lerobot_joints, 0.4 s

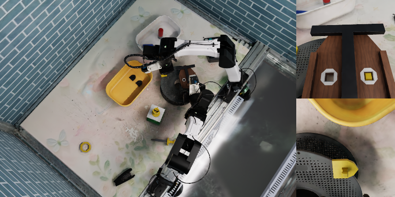R joints 31 115 103 -79 0 -20, 323 -110 124, -2 -1 -100, 78 -63 -1, 36. L joints -78 102 54 14 -32 -20, 181 -128 112, 66 -57 -48, -65 -76 0, 84. Camera 72 344 1417, 17 -21 -96, -79 -62 0
{"right_j1.pos": 31.1, "right_j2.pos": 114.7, "right_j3.pos": 102.6, "right_j4.pos": -79.2, "right_j5.pos": 0.3, "right_j6.pos": -19.8, "right_grip.pos": 38, "left_j1.pos": -77.7, "left_j2.pos": 102.1, "left_j3.pos": 53.5, "left_j4.pos": 13.9, "left_j5.pos": -32.2, "left_j6.pos": -20.2, "left_grip.pos": 90}

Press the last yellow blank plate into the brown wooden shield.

{"right_j1.pos": 30.8, "right_j2.pos": 114.4, "right_j3.pos": 97.2, "right_j4.pos": -72.8, "right_j5.pos": 0.1, "right_j6.pos": -20.1, "right_grip.pos": 39, "left_j1.pos": -77.7, "left_j2.pos": 102.1, "left_j3.pos": 53.5, "left_j4.pos": 13.9, "left_j5.pos": -32.2, "left_j6.pos": -20.2, "left_grip.pos": 46}
